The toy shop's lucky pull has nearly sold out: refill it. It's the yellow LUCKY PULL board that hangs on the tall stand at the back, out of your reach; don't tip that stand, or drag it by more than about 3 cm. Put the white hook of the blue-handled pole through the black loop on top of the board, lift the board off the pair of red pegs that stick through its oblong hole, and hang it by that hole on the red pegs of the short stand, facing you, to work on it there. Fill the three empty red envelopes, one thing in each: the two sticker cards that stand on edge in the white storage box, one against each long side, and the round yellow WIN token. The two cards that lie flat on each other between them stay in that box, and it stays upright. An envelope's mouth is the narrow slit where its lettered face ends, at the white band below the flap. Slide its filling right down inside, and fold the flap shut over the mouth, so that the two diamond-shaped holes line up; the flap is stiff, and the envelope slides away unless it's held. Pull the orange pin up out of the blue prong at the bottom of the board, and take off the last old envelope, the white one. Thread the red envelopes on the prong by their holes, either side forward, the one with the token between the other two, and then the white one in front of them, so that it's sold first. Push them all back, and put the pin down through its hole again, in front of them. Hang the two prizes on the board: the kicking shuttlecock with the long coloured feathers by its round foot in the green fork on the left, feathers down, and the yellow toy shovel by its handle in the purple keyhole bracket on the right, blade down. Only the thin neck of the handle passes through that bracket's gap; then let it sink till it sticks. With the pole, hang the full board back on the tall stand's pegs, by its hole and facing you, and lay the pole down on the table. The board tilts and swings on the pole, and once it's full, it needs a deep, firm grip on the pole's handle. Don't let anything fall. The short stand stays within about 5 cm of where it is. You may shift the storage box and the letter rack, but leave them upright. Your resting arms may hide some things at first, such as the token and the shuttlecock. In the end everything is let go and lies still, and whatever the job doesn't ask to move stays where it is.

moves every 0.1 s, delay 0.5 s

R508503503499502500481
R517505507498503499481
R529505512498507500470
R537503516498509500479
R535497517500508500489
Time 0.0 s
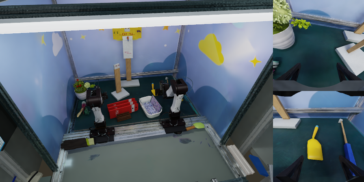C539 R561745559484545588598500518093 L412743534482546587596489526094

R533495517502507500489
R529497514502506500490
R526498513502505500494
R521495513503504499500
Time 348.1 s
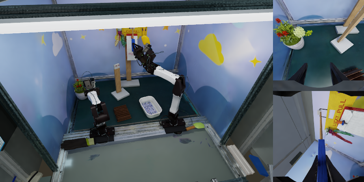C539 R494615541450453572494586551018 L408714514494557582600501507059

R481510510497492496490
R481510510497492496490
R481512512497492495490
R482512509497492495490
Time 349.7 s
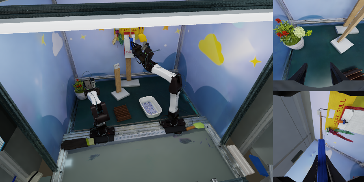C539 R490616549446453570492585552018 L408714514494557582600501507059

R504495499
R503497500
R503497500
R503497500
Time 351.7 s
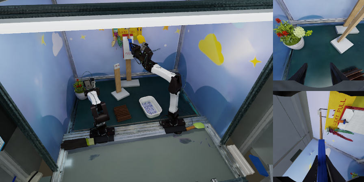C539 R488618550443456570493587549018 L408714514494557582600501507059

hold
hold
hold
hold
hold
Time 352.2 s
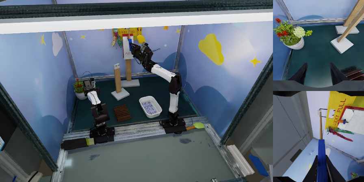C539 R488618550443456570493587549018 L408714514494557582600501507059

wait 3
R501499504
R502497508
R502497513
R499499516
R493505518499498498490
R489511520498497498490
R487514520498497498490
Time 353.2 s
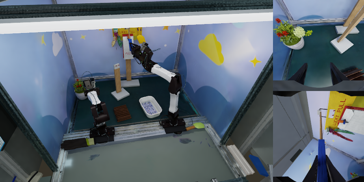C539 R488618550443456570493587549018 L408714514494557582600501507059

R487515520497497498490
R489514519497497499490
R490513518498497500490
R492514518498498500490
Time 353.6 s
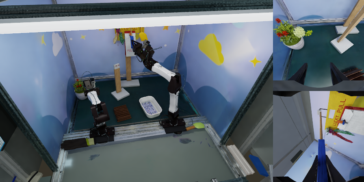C539 R491614553445453569493585552018 L408714514494557582600501507059

R492516518497498500490
R492518515497498500490
R493520512496498500490
R493524511496498500490
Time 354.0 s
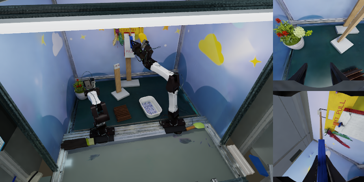C539 R490616558444454569494585552018 L408714514494557582600501507059

R493528512496499500490
R493529514495499499490
R494528514495499499490
R494529512495499499490
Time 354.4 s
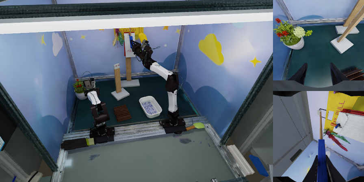C539 R489617560444452568493584554018 L408714514494557582600501507059

R495528509496500499490
R496523506497500500490
R497518503497500500490
R499515501
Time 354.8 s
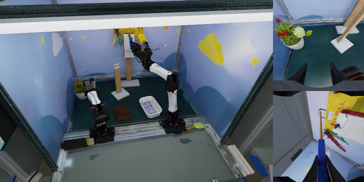C539 R489620561444452567492584554018 L408714514494557582600501507059

R499515501497499500490
R499515500497499500490
R498515500496499499490
R498514500495499499490
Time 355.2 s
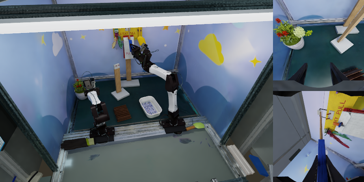C539 R488626563443454568494585552018 L408714514494557582600501507059

R498513500495499499490
R498513501495499499490
R498513501495499499490
R498512501495499499490
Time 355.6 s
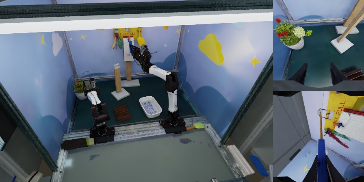C539 R488628563444453568493585553018 L408714514494557582600501507059

R498512500495499499490
R498511501495499499490
R498510503496499499490
R498510504496500499490
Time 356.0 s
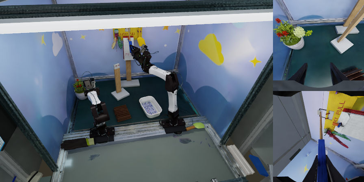C539 R488628563444453568493584553018 L408714514494557582600501507059

R497509504496500498490
R497509504497500498490
R497509505497500498490
R497509505497500498490
